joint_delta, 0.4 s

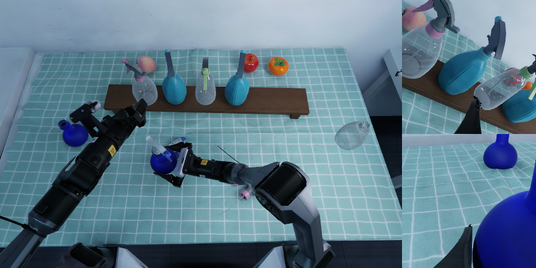R joints 40 123 -53 -40 -59 12, 290 116 88, 26 94 -21, 96 -26 3, 84. L joints -26 65 -54 32 17 -78, 349 162 315, 89 -26 -37, 2 -80 60, 71. Camera 22 -18 857, 43 1 -90, -1 -100 -2

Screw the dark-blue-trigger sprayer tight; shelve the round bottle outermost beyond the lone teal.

R569534483521497475459 L483453507401645472501
